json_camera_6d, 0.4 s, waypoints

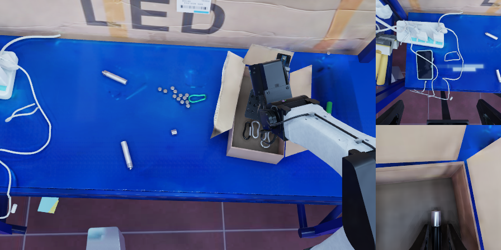R 193 -50 922, 17 -16 97, 96 24 -13, 26. L -405 -47 587, -9 -7 99, 100 0 9, 95. Camera 853, 8 -37 -92
{"right": {"position": [0.193, -0.050, 0.922], "rotation": [0.216, -0.958, -0.191, 0.961, 0.243, -0.130], "gripper": 0.026}, "left": {"position": [-0.405, -0.047, 0.587], "rotation": [0.006, -0.997, -0.074, 0.996, -0.001, 0.090], "gripper": 0.095}}

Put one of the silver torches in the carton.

{"right": {"position": [0.176, -0.080, 0.853], "rotation": [0.104, -0.977, -0.185, 0.991, 0.118, -0.066], "gripper": 0.026}, "left": {"position": [-0.405, -0.047, 0.587], "rotation": [0.006, -0.997, -0.075, 0.996, -0.001, 0.090], "gripper": 0.095}}
